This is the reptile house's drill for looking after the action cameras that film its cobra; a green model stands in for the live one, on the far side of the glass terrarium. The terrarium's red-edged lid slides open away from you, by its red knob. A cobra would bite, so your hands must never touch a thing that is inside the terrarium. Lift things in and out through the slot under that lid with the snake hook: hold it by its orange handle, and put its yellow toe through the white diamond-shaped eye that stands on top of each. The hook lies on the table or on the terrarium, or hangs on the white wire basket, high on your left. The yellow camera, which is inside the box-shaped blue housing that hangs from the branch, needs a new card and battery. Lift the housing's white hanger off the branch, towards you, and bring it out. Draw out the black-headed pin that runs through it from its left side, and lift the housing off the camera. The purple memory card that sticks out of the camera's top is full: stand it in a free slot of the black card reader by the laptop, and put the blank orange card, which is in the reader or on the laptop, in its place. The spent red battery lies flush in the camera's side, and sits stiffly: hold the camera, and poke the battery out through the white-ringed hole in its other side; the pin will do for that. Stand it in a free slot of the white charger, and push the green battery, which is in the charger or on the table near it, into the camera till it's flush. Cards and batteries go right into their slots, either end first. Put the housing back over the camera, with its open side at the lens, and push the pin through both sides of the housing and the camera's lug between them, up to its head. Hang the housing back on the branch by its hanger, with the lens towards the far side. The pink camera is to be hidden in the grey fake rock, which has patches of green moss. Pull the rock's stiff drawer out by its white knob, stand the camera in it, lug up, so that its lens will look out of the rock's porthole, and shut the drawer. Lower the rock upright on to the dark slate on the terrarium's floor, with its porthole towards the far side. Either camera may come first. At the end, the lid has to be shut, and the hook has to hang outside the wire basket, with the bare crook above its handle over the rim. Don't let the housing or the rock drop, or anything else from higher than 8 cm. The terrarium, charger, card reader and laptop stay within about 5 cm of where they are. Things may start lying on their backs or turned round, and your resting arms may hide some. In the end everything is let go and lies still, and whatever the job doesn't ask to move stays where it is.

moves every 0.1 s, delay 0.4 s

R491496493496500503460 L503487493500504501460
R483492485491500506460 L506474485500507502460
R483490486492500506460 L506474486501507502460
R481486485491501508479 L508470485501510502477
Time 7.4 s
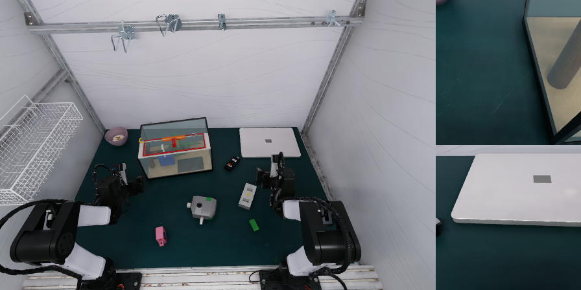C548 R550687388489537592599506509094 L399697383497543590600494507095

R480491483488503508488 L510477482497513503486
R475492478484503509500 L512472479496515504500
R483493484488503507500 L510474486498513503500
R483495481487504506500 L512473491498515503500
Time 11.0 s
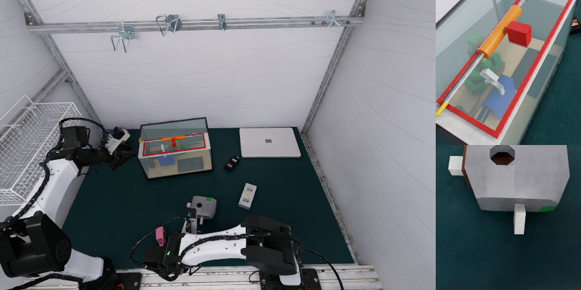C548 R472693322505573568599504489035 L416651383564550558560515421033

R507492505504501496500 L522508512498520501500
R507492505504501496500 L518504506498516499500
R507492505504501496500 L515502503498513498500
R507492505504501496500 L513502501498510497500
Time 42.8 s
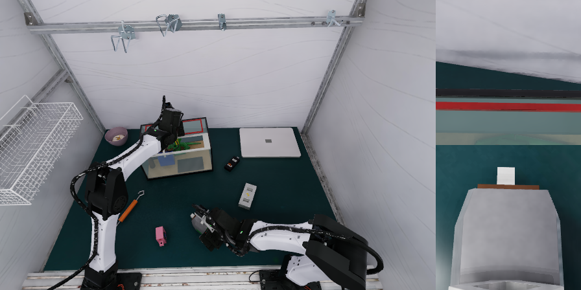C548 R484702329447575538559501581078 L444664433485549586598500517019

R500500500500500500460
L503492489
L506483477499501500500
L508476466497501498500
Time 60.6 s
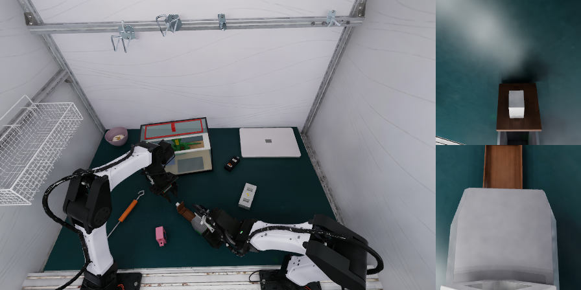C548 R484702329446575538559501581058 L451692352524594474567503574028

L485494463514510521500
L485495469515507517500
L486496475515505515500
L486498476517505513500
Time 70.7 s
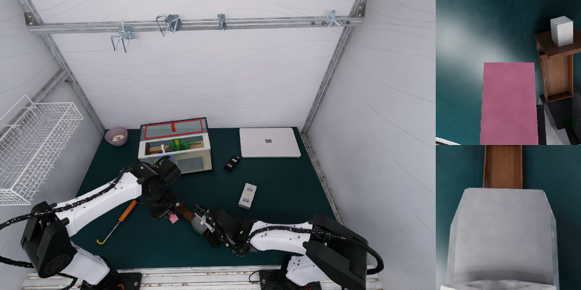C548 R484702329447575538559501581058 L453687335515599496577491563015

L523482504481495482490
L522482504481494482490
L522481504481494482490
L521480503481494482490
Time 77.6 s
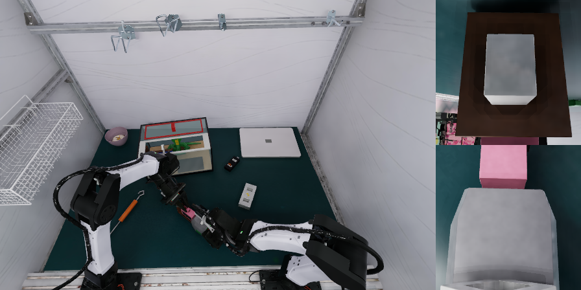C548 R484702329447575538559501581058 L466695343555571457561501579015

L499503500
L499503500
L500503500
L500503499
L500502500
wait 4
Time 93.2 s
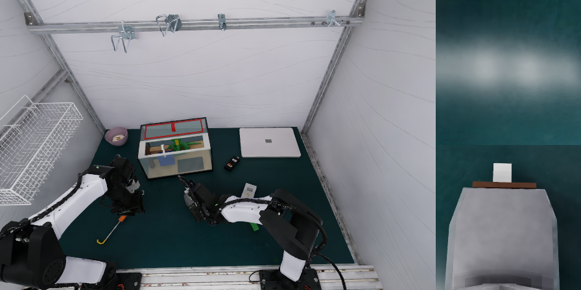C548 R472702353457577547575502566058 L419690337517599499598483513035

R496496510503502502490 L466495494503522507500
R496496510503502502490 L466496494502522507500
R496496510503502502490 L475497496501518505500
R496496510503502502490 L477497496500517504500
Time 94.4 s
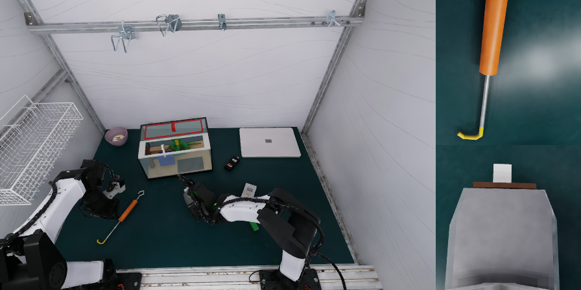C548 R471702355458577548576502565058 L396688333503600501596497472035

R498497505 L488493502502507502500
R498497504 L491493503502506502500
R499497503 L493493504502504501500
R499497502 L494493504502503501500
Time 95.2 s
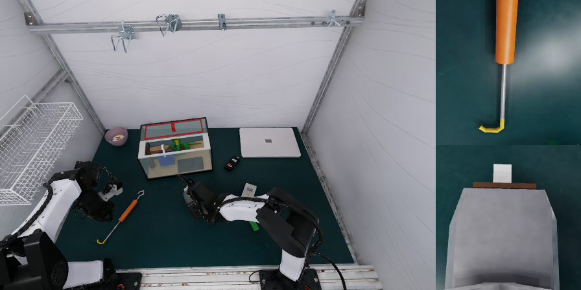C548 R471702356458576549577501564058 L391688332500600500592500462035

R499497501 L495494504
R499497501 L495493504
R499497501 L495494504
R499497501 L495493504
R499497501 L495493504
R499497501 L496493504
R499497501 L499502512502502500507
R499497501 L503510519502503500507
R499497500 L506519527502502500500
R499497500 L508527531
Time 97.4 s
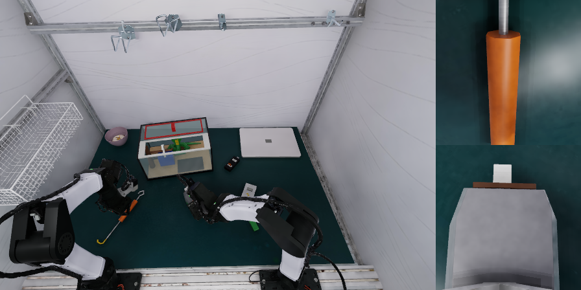C548 R471702356458576549577501564058 L397704345499600500591501460042

R499497500 L497512505
R499498500 L497513505
R499498500 L497512504
R499498500 L497508505
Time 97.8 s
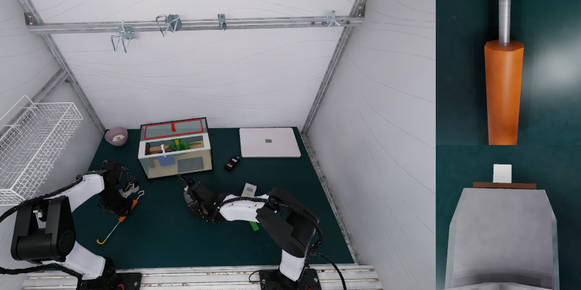C548 R471702356458576549577501564058 L398707346499600501592501460042

R499498500 L497505505
R499498500 L497504505
R499498500 L497504504
R499498501 L497504503
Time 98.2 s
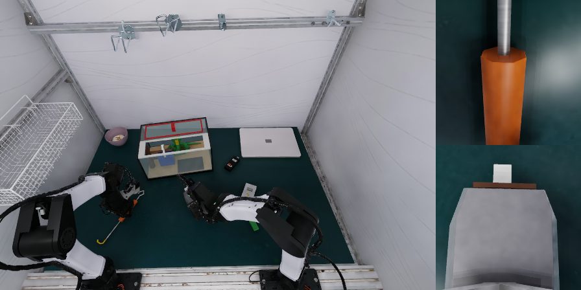C548 R471702356458576549577501564058 L398710346499600501592501460042

R499498500 L497504503
R499498500 L497504503
R499498500 L497504503
R499498500 L497504502
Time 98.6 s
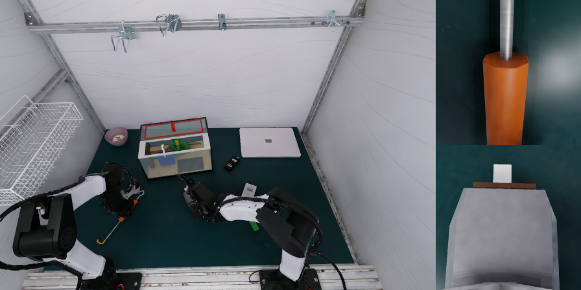C548 R471702356458576549577501564058 L398710346499600502592501460042

R499498500 L497504502
R499498500 L498503502
R499498500 L498502502
R499498500 L498502502
R499498500 L498502502
R499498500 L498502502
R499498500 L498502502
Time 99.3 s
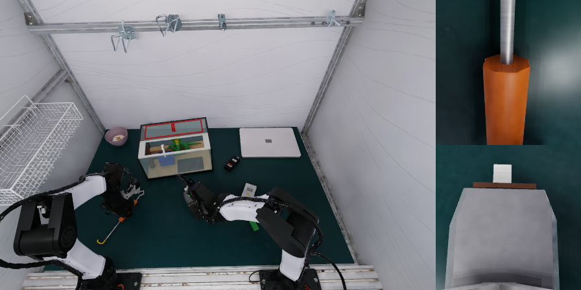C548 R471702356458576549577501564058 L398711346499600501592501460042

R499498500 L498502502
R499498500 L498501502
R499498500 L499500502
R499498500 L499499502
R499498500 L499499502
R499498500 L499499502
R499503500 L499499502
R499507500 L499499502
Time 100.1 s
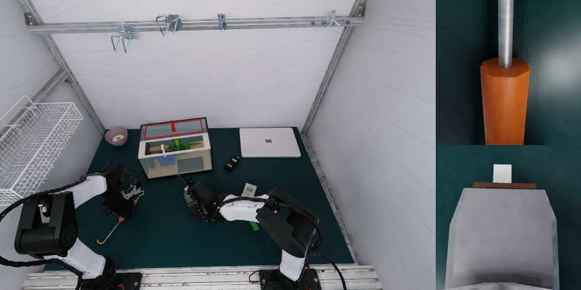C548 R471702356458576549577501564058 L398712346499600501591501459042

R499507501 L499499502
R499507500 L500499502
R501509499500499500523 L500499502
R502509499499499499523 L500499502
R502510498499499499520 L500498502
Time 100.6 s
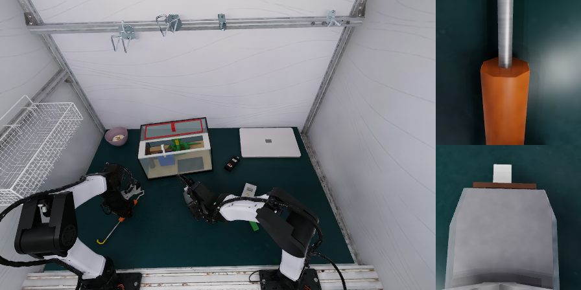C548 R471702356458576550577501564058 L397712346499600501591501459042

R507515495497499496500 L500498502
R509518493496500495500 L500498502
R510519492496500494500 L500498502
R511520492495499494500 L500498502501500500460
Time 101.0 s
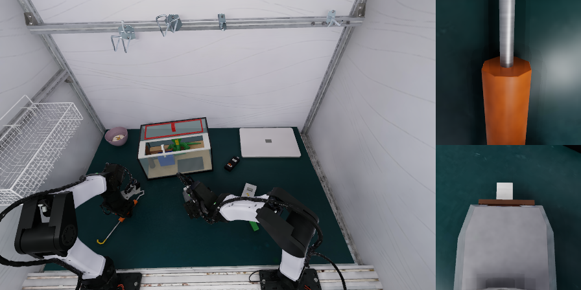C548 R469700358455572552577502564079 L397712346499600501591501459042

R511521491495500493500 L500499502501500500460
R512521491495500493500 L501499502501500500480
R512521491495499493500 L501499501501500500483
R512521491495500493500 L501499501500500500483
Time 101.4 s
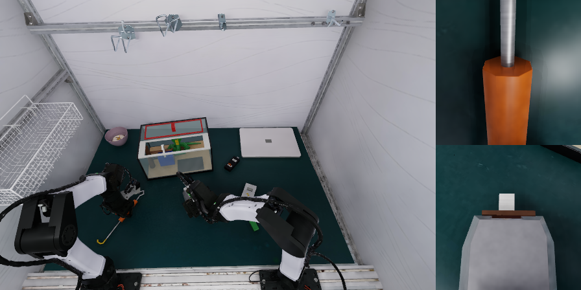C548 R468699358453571553577503564079 L397712346499600501591501459031

R512521491495500493500 L501499501500500500483
R517510484495500493500 L501485501
R523500477495499493500 L501471501
R531491470495499493500 L501458500
R538492464494499492500 L501450496
R546507460494497491500 L507456492502501499490
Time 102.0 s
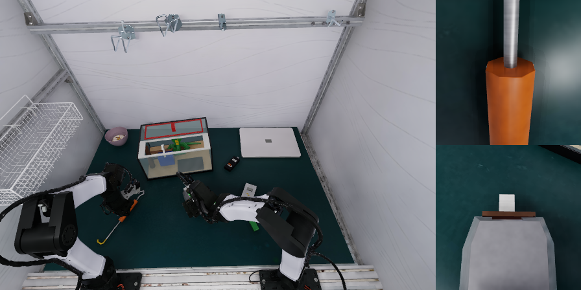C548 R468698358453571553577503564079 L397712347499600501591501459018

R552521458494495491500 L512465489503501499490
R553529460494493491500 L516474487504502499490
R551527462496489493460 L520478491507502499490
R548521466498487496460 L523480495510502498490
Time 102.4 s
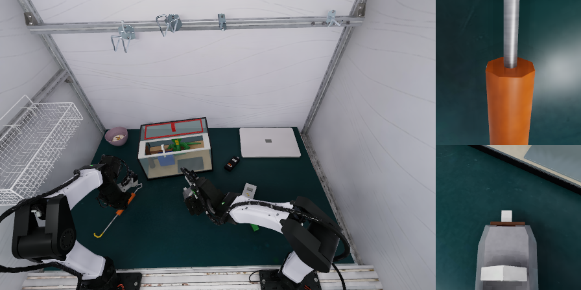C548 R472683355448564556576505565079 L397701350499600504591503459018

R545521468499486497469 L523484496511501498490
R540517469501483499489 L525486495511501497490
R537517469502480500494 L526487496512501497490
R531518472501478500500 L529485500515502496490
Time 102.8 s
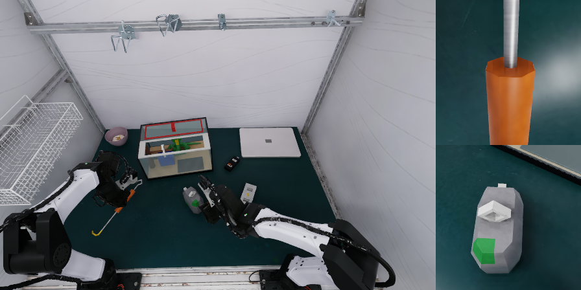C548 R485680345443560556573505569051 L400692348499599510590505456018

R522520473500477500500 L530483502517502495490
R510522478498476500500 L531482503518502494490
R504524481497476501500 L531481504519501494490
R497522488497476502500 L530481505519501493490
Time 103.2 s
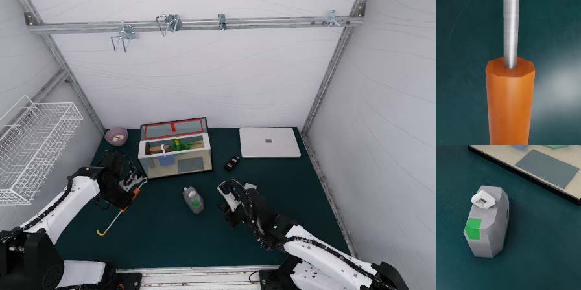C548 R499673341433547557566502575030 L408688347501598520588509453018

R492518494499476504500 L529482506519501493490
R490519492497480503500 L527482507518501492490
R491517488496485502500 L527481508518501492490
R493516485495490500500 L528479509519501490490
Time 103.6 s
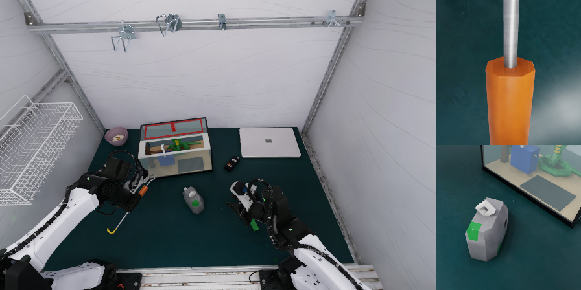C548 R505668341424537553556497583030 L417683346506594533585512449018

R496516487494493499500 L530477509520501489490
R498520489493495498500 L530476509520502488490
R499521489492496498500 L530475510519502488490
R499521490491496498500 L529475511519502487490
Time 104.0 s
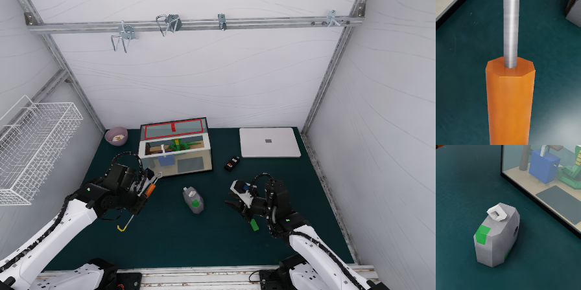C548 R503669342415533541542496590030 L427678346516587547583514446018

R499522490491496498500 L529474510519502487490
R499522490491496498500 L531473510519502485490
R499523490491497498500 L533470510519503484490
R500523490491497498500 L532469510519503483490
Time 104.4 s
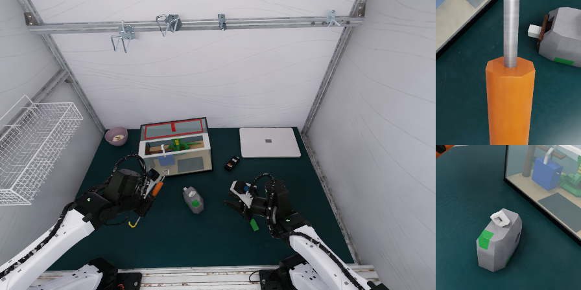C548 R503668342414531540541494591030 L436674346526577558581515443018

R500523490490497498500 L531468509518503483490
R500524490490497497500 L531467508518503482490
R500524490490497497500 L531466508517504481490
R500524490490497497500 L532465507517504480490
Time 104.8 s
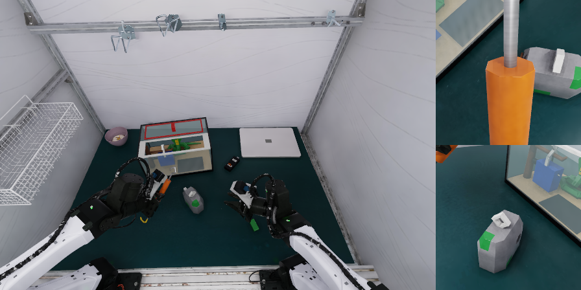C548 R503667342414530540540494591030 L445670347537567565579514440018

R500524490490497497500 L533463507517505479490
R500524490490497497500 L534462505517506479490
R500524491490497498500 L533463505516507479490
R500521492491498498500 L533465504514508479490
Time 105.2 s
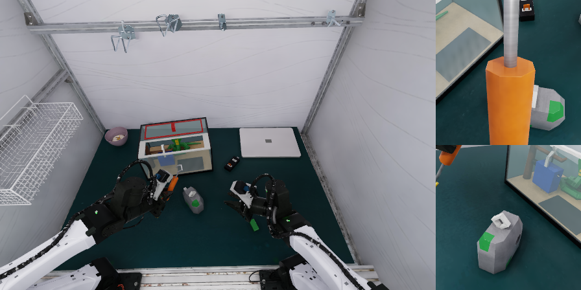C548 R503667342413530540540494591030 L453666348547556568577513437018

R501515493494499499500 L534464502514508478490
R501510495496500499500 L536462500514509477490
R501509496496500499500 L537460498514510476490
R501509496497500499500 L527464498512508479490
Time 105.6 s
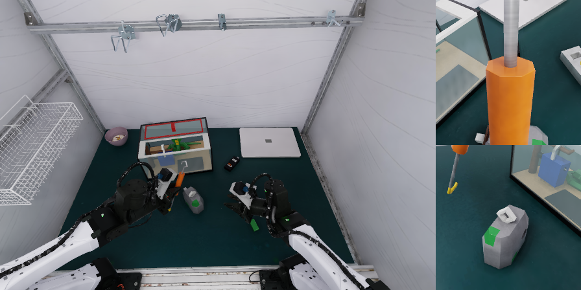C548 R502670341413533537538497592030 L462660349558540571575509434018

R501509496497500499500 L524467498511508479490
R501508496497500499500 L523470497511508480490
R501508497497500499500 L523473496510508481490
R501508497497500499500 L517480494508507484490
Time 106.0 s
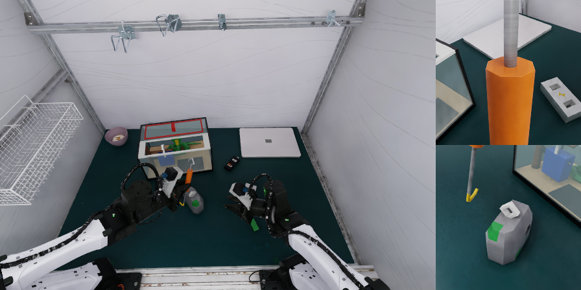C548 R502671340413534536538498593030 L472656350568525569570505429018

R501508497 L510482494507505486490
R501508497 L505485494507503489490
R501508497 L504488494506502491490
R501508497 L503491495505502492490
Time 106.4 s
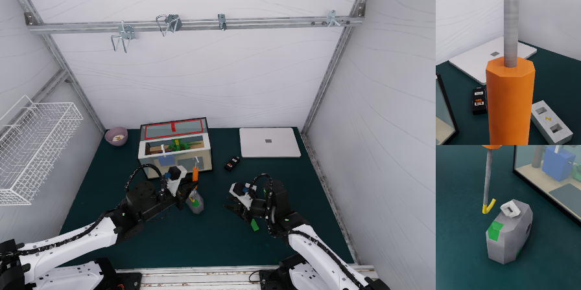C548 R502671340413534536538499593030 L478654351574514566566501425018

R501508497 L503493495505502492490
R501508497 L502493495504502492490
R501506497 L502490495504502493490
R500503498 L502486495504502493490
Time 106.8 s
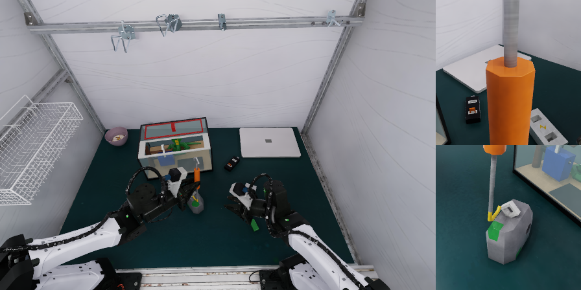C548 R502671340413534536538499593030 L479654351576509565565500424018

L502484495504502493490
L502485496504502493490
L502486496504501493490
L502486496504501493490
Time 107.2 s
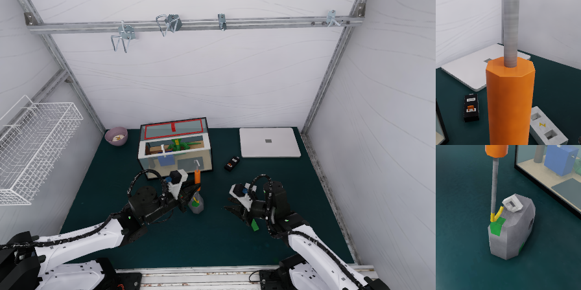C548 R503673340413535535538500593030 L479656351576509564565499424018

L501487496503501494490
L501488496503501494490
L501488496503501494490
L501488495503501494490
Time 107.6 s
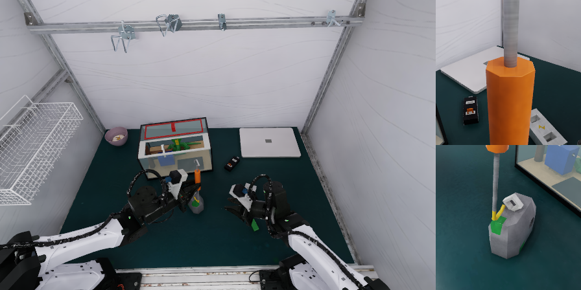C548 R503673339413536535538501593030 L480656351576508564564499424018

L501488495503501494490
L501488496503501494490
L501488496503501494490
L501488495503501494490
L501488495503501494490
L501488496503501494490
L498493497504501494490
L496496498504501494490
L496499499504502494490
L497494499504502494490
L497491499505501493490
L497489498506502493490
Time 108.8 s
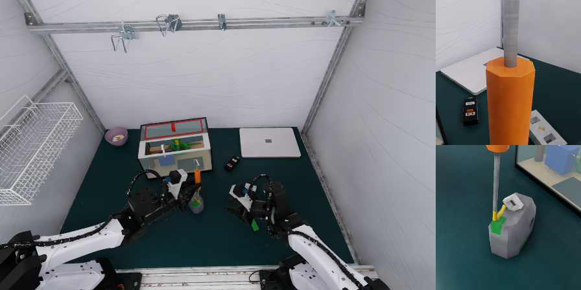C548 R503673339413536535538501593030 L480656351576507564564499424018

L496492499505502493490
L496494500505501493490
L497495499504501494490
L498495497504501495490
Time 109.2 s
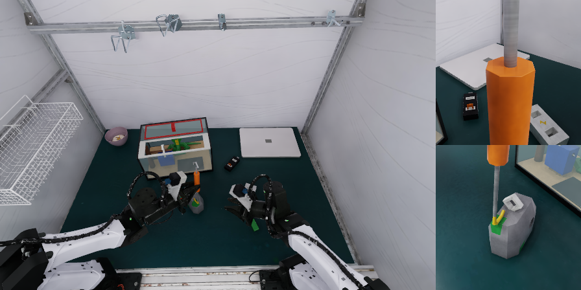C548 R503673339413536535538501593030 L479659351577507564564499423018

L498495497503501496490
L498495497502501496490
L499495497502501497490
L499495497502501497490
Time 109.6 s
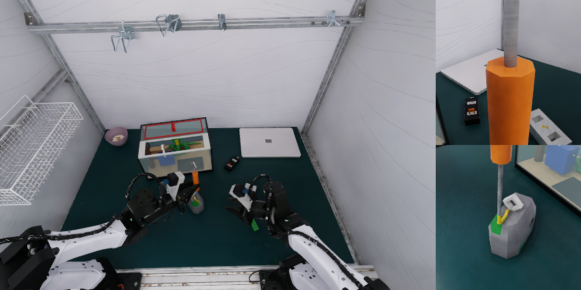C548 R503673339413536535538501593030 L478659352577504564564499423018

L499495497502501497490
L499495497502501497490
L499495497502501497490
L499495497502501497490
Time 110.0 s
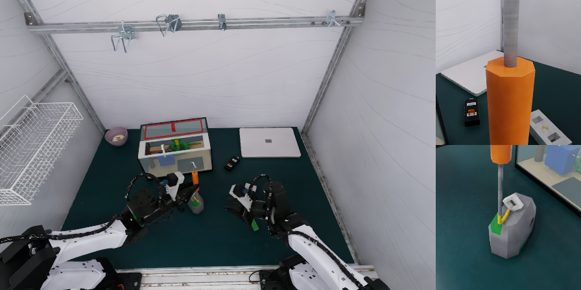C548 R503673339413536535538501593030 L478659352577503563563499423018

L499495497502501497490
L499495497502501497490
L499495497502501497490
L499495497502500497490
L498495498502501497490
L498495499502501497490
L498495499502501497490
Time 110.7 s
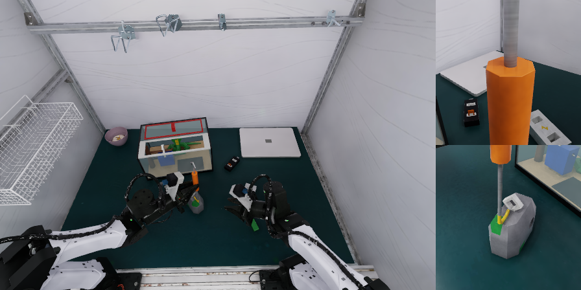C548 R503673339413536535538501593030 L478659352578503563563499422018

L499495498502501497490
L499495498502501497490
L499495498502501497490
L499495498
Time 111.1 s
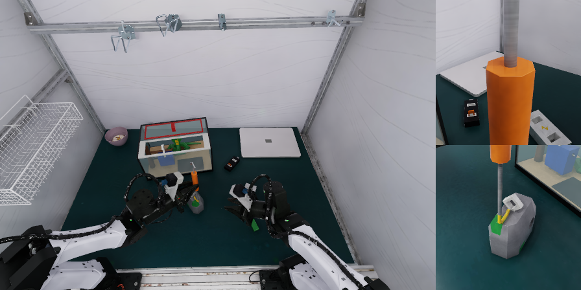C548 R503673339413536535538501593030 L477659352578502563563499422018

L499495497
L500495497
L500495497
L499495498
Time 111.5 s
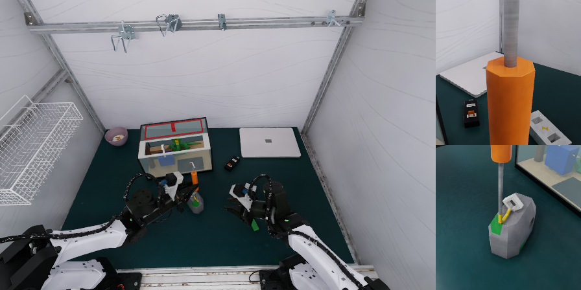C548 R503673339413536535538501593030 L477659352578502563563499422018

L499495497
L500495497
L500495497
L500495497
L499495498
L499495498
L500495498
L500495498
L500495498
L500495498
L500495498
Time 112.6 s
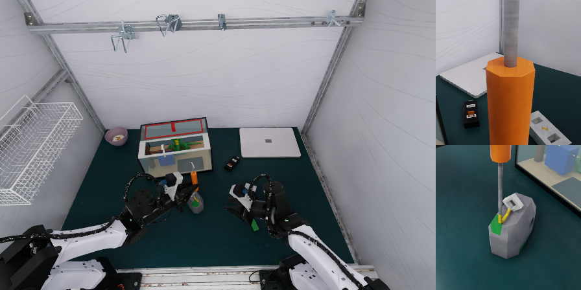C548 R503673339413536535538501593030 L477659352578501562562499422018

L500495498
L500495498
L500495498
L500496499
L500496499
L501497499
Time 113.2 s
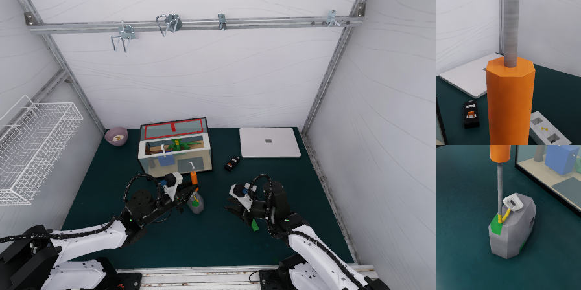C548 R503673339413536535538501593030 L477659352578501562562499422018

L501497499
L500497499
L500497499
L500498499
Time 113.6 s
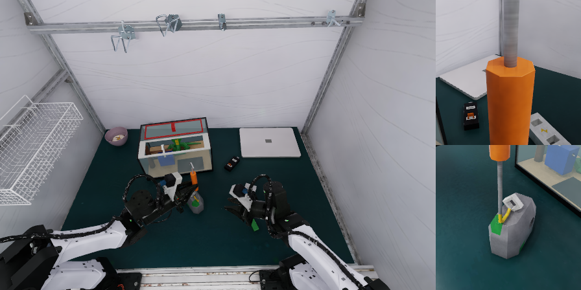C548 R503673339413536535538501593030 L477659352578500562562499422018

L501498499
L500498499
L500497499
L500497499
L501497499
L500497499
L500497499
L500498499
L500497499
L500498499
L498499502
L496500505
L494499507
L492499508
L494497507
L495495506
L496495506
L495495508
L494495509
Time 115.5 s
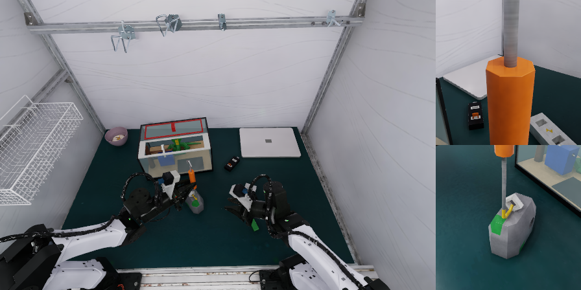C548 R503673339413536535538501593030 L475659354578500563563499422018

L494495510
L496495509
L498495507
L499495507
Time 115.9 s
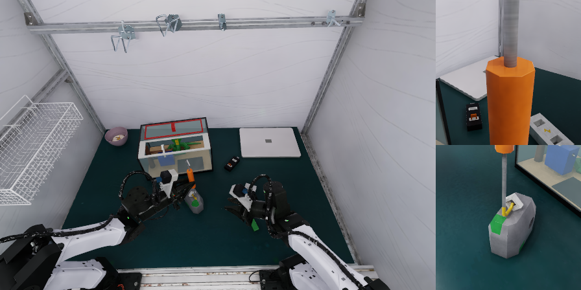C548 R503673339413536535538501593030 L474659354580499561561498420018

L499495507
L499495507
L499495507
L499495507
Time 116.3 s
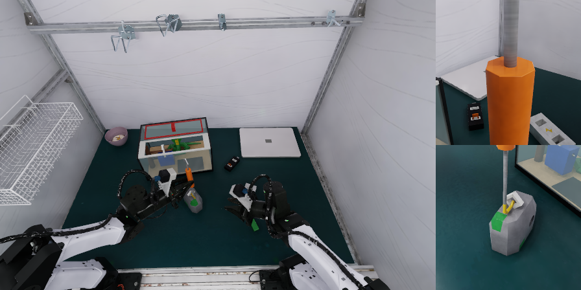C548 R503673339413536535538501593030 L473659355580499560560497420018

L499495506
L499496504
L499499502
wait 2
L498500502
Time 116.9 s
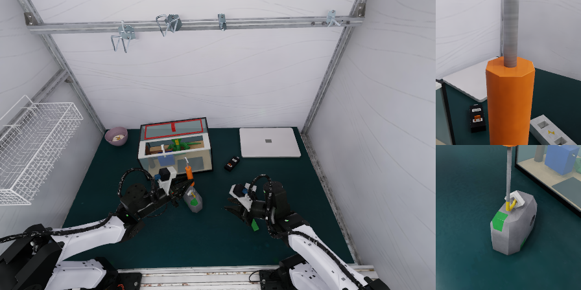C548 R503673339413536535538501593030 L473658356579499561561498421018

L497499503
L496498504
L496496504
L498497501
L501497499
L503498496
